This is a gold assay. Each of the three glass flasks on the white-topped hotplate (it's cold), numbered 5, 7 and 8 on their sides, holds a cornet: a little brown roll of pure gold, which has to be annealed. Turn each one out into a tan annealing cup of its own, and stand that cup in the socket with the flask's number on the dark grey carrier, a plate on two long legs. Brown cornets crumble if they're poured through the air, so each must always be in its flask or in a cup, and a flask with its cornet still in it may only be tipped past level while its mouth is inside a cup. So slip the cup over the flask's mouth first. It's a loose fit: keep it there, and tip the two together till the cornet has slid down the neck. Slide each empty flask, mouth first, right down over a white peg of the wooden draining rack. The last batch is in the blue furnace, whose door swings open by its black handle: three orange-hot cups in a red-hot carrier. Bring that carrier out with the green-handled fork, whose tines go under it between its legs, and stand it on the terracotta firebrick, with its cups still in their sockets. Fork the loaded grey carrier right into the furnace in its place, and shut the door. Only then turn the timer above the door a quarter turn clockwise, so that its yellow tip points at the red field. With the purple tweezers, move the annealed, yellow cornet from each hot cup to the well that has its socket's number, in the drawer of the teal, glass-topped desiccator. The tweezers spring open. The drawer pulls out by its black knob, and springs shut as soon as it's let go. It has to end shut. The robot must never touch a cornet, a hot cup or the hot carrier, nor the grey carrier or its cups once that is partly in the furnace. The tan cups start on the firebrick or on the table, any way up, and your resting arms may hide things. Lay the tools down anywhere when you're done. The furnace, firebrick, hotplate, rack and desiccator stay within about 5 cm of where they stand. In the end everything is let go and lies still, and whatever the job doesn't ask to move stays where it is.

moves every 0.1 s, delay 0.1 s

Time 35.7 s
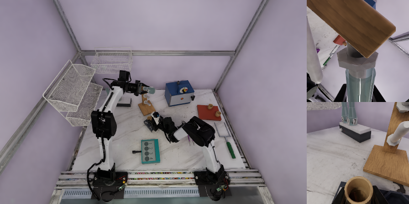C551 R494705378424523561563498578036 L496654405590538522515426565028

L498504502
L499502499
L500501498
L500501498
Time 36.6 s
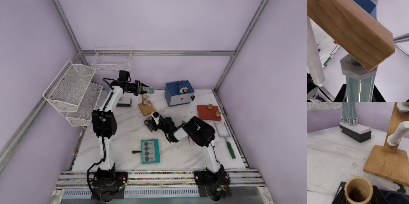C551 R493705378424523561563498578037 L495655406590538521516426566029

R500500500500500500508 L500500500500500500511
hold
L499502501
L499502501
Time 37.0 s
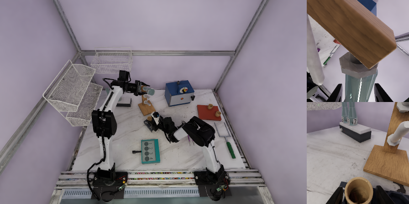C551 R493705378424523561563498578047 L495655406591537520515426566042

L499502501
L499502501
L499502501
L499502501
L499502501
L499502501
L499502501
L499502501
L499502501
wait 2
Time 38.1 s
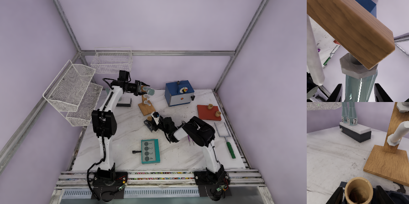C551 R493705378424523561563498578047 L495655406590537521515426566042

hold
R501496500500500500507 L495499499500500501510
R502491500500500500507 L491498498500500501510
R504480498 L479493495499500501506
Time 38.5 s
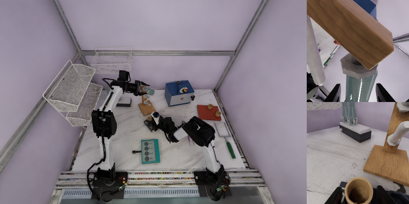C551 R493705378424523561563498578052 L494655406590538521516426566049

R506467497 L470487493
R518460504501502501500 L467487493505500502500
R528456512502504502500 L469492493509501504500
R548470522501508501500 L477502495516501508500
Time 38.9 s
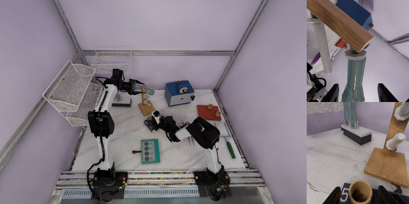C551 R495698376424522561562498578054 L484653407588540526516425564052

R565484532500511499500 L483504498523501512500
R574491532499513499500 L484503502529499516500
R575490529500513500500 L482494508537498519500
R573486522502512500500 L478487512540496521500
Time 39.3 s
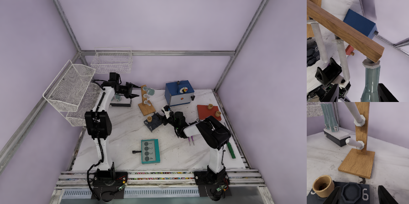C551 R516695387433523570572499569054 L477661406583546531525420554052

R571483519503511501500 L476485514542496522500
R571481514504511501500 L474485514541495523500
R571481511504511501500 L473486514541495523500
R570480506505510501500 L473484512540494524500
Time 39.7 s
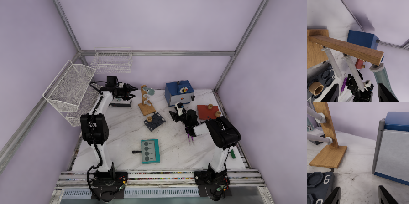C551 R540695394445525579582500557054 L470664407572550548541414529052

R569479503506510501500 L472480511540493525500
R568480498506510501500 L471476509539492525500
R566481494506511500500 L470472507539492526500
R563481490506511500500 L469471505539491526500
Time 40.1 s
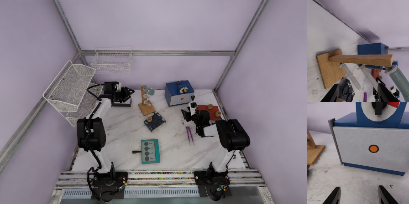C551 R562694395455525586589501546054 L464667407559550563557419511052

R562481488506511499500 L468470502538491527500
R561482485506510499500 L467469499537490527500
R559483482506510499500 L467467497536489527500
R557485481506511499500 L467467497535488527500
